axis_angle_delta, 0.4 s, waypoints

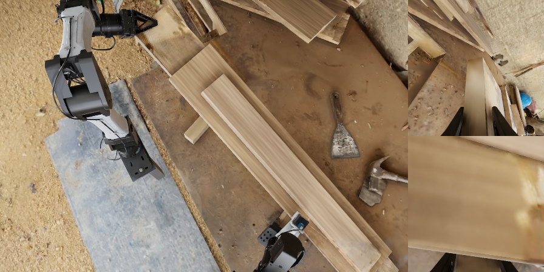R 298 -140 39, 60 29 -74, 39 -92 -5, 45. L 234 539 227, 91 -24 -33, 16 -54 83, 34. Camera 106 5 1004, 12 22 -97, 87 -49 0

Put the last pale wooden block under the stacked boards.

right position: 0.8 -1.6 0.0; rotation: -0.36 -0.24 -0.90 6.9; gripper: 0.1
left position: 0.1 0.0 0.2; rotation: -0.54 -0.80 -0.25 0.8; gripper: 0.0
